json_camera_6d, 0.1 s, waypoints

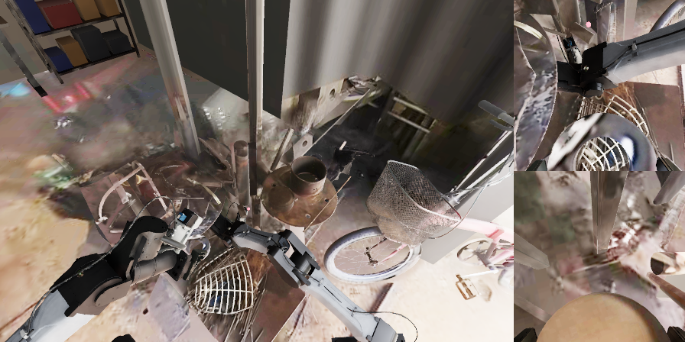R -63 264 1070, 16 9 98, 97 15 -17, 83. L -160 191 627, 44 4 90, 80 45 -40, 69. Camera 1665, 0 -67 -74
{"right": {"position": [-0.063, 0.264, 1.070], "rotation": [0.163, -0.984, 0.066, 0.973, 0.150, -0.173], "gripper": 0.083}, "left": {"position": [-0.160, 0.191, 0.627], "rotation": [0.415, -0.895, -0.164, 0.799, 0.445, -0.405], "gripper": 0.069}}

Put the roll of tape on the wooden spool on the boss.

{"right": {"position": [-0.069, 0.256, 1.065], "rotation": [0.185, -0.981, 0.064, 0.972, 0.173, -0.158], "gripper": 0.071}, "left": {"position": [-0.161, 0.192, 0.626], "rotation": [0.417, -0.893, -0.166, 0.799, 0.448, -0.402], "gripper": 0.057}}
